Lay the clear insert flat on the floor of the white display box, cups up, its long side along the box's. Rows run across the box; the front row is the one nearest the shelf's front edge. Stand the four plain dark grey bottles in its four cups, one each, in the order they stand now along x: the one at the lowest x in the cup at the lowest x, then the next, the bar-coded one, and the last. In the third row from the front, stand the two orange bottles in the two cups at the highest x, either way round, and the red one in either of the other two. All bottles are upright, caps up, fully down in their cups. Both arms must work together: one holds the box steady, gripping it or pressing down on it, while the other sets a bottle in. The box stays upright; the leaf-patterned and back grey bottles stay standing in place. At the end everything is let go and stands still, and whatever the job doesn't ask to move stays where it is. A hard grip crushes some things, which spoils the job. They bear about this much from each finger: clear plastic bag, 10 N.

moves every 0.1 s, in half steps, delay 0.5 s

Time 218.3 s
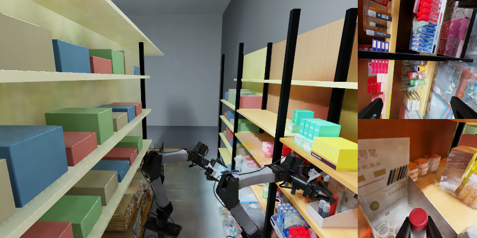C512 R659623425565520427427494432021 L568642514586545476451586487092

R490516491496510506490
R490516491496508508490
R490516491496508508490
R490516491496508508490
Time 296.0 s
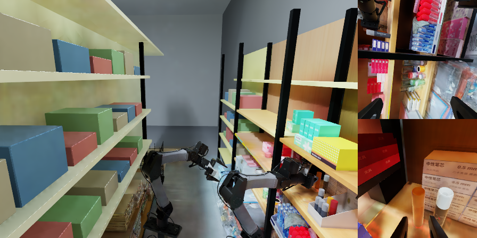C512 R676627479593513535535501406030 L568642514586545476451586487092

R512500504
R523498507
R523498507
R520498508
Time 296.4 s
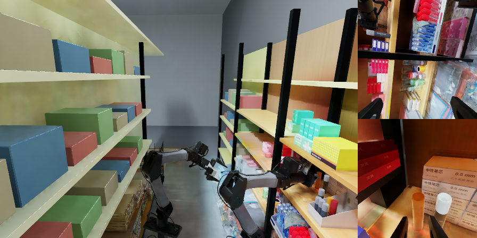C512 R676625479593512535535501406030 L568642514586545476451586487092

R515496508
R517494507
R511496502
R511498502
R512498504
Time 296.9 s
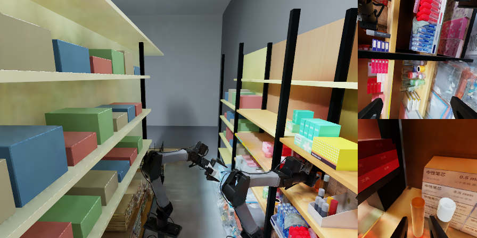C512 R680626481593513535535501406030 L568642514586545476451586487092

R515498508
R513500506
R505498503
hold
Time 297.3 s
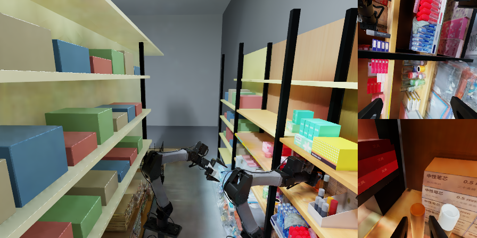C512 R682626481593513535535501406030 L568642514586545476451586487092

hold
hold
R500498500502500499471
R499498498502500499471
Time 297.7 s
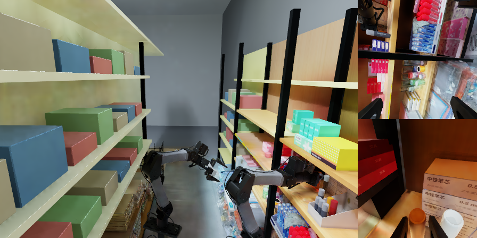C512 R684626482593513535535501406030 L568642514586545476451586487092

R499498498502500499481
R500498500502500499481
R498498501500500500481
R500498500
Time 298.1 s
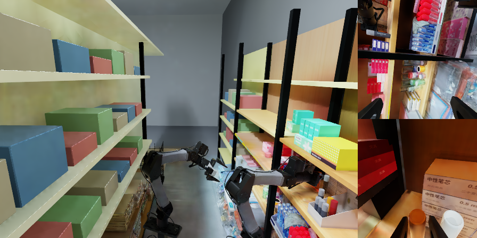C512 R684626482593513535535501406020 L568642514586545476451586487092

hold
R489496504500494500490
R477494508499488503490
R455490492499490498490
R436488473500494494490
R425496447497510492490
R428524436492522496490
R447546442491526503490
R464550444489532506490
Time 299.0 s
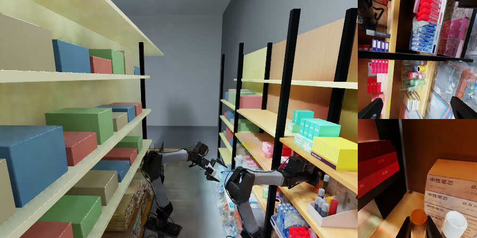C512 R683625483592512538538502408020 L568642514586545476451586487092

R473550450490534508490
R474552450490536508490
R471550451490536508490
R460548438491544505490
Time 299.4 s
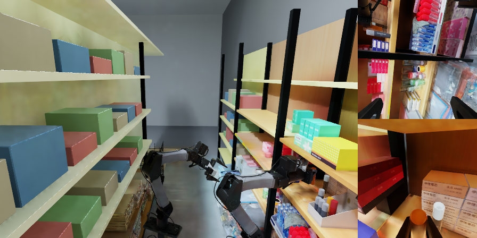C512 R671618476594500534534501406020 L568642514586545476451586487092

R451544430491552503490
R447540423491558505490
R448532416490562508490
R451524411491564510490
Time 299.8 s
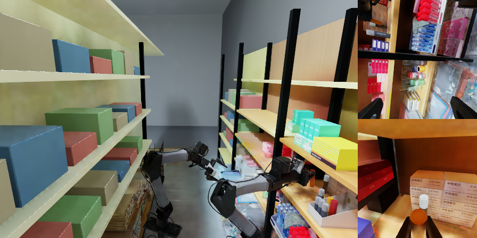C512 R666617470598497521521501402020 L568642514586545476451586487092

R452520408489564512490
R452508408494562513490
R452490408497560510490
R459478410504558507490
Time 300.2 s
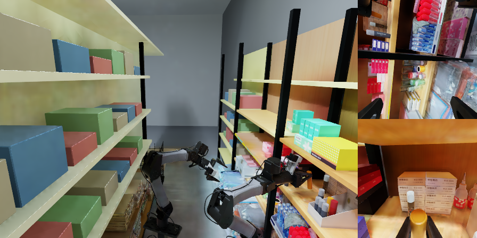C512 R657615463599490501502504400020 L568642514586545476451586487092

R464472411511554502490
R478482417513552500490
R493492424513550500490
R507512439508544504490
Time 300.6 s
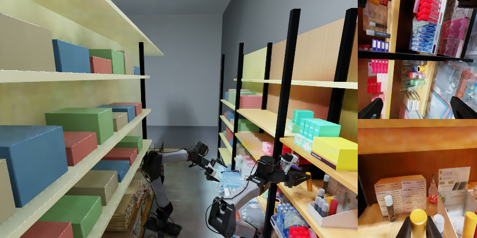C512 R649611452596489475476508403020 L568642514586545476451586487092

R512520454504534507490
R509526463501528508490
R506526466501524508490
R504530473499522511490
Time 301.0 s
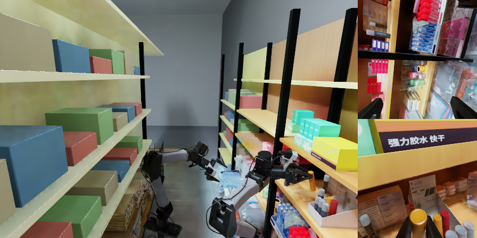C512 R645604440587488452454518413020 L568642514586545476451586487092

R504536480499522511490
R507546489500520513490
R508556493501518515490
R513572500496514520490
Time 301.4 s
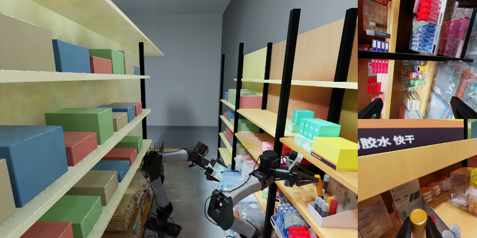C512 R647605434578490438441521422020 L568642514586545476451586487092

R517580507494510525490
R520580510493506528490
R515566508491504524490
R515564508490502527490
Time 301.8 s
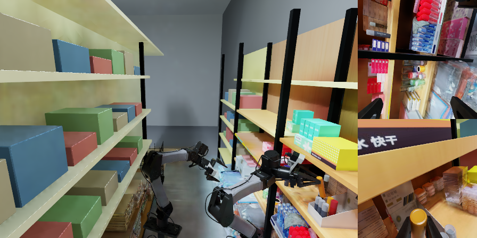C512 R647605432573491432436525428020 L568642514586545476451586487092

R516566509488500527490
R518566511487500530490
R520568510487500530490
R522568509486500532490
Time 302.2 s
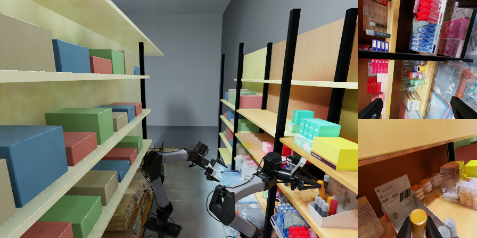C512 R649610432571494430433525430020 L568642514586545476451586487092

R523568505486500532490
R523566505485500530490
R518558504486500528490
R514554504487500525490
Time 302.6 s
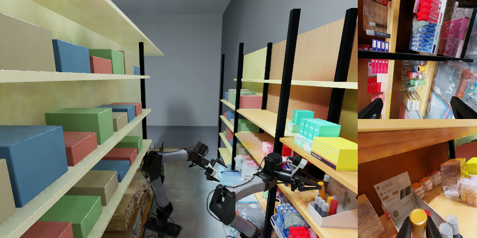C512 R650612433571495430433524430020 L568642514586545476451586487092

R512552504487498525490
R510550503487498525490
R510550503487498525490
R508544504489500523490
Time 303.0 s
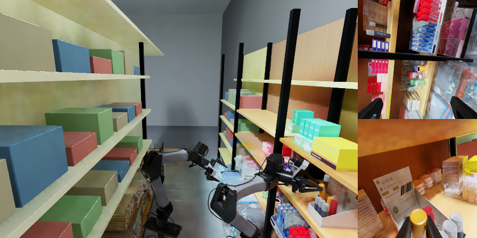C512 R651614433571497430432521430020 L568642514586545476451586487092

R505532503492500515490
R503518501495500510490
R500508500
hold
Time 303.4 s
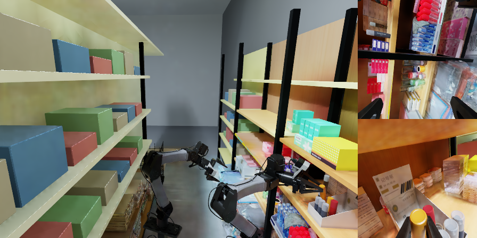C512 R652616433571498430431518430020 L568642514586545476451586487092

hold
hold
R499496498
hold
